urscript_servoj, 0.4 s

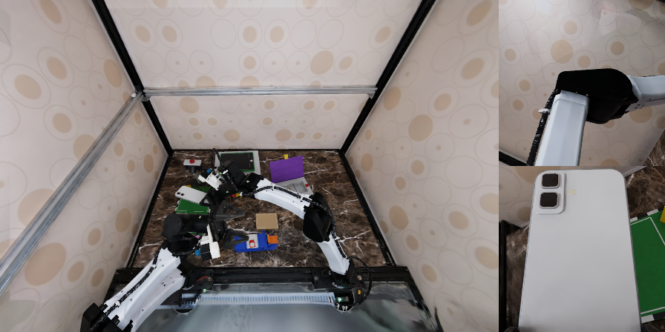R joints 56 127 115 -28 -28 5, 272 238 202, 0 83 -56, 90 -24 -36, 71. L joints -29 39 24 43 67 42, 86 78 351, -15 -97 19, -39 -12 -91, 94. Camera -130 60 887, 64 -1 -76, -1 -100 0
servoj([0.9772, 2.2229, 2.0124, -0.4845, -0.4807, 0.0857]) # right
rq_move(64) # right
servoj([-0.5083, 0.6732, 0.4108, 0.7487, 1.1608, 0.7336]) # left
rq_move(1) # left

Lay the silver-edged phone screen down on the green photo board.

servoj([0.9856, 2.4395, 2.2053, -0.5413, -0.3906, -0.1876]) # right
rq_move(93) # right
rq_move(0) # left
